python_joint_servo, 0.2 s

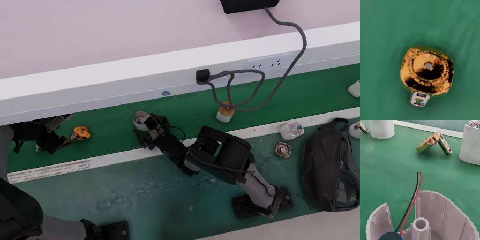R joints 50 130 45 75 16 2, 356 74 31, 82 54 -18, 55 -84 0, 82. L joints 20 104 80 -60 20 77, 349 348 88, 19 -29 -94, -85 -52 -1, 78. Camera 55 -4 804, 35 -7 -93, -19 -98 0
right.servo_j([0.878, 2.266, 0.783, 1.306, 0.280, 0.043])
right.gripper.move(0.082)
left.servo_j([0.344, 1.813, 1.390, -1.050, 0.357, 1.350])
left.gripper.move(0.078)

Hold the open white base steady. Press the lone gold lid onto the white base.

right.servo_j([0.878, 2.266, 0.782, 1.306, 0.280, 0.043])
left.servo_j([0.327, 1.812, 1.365, -1.016, 0.354, 1.353])
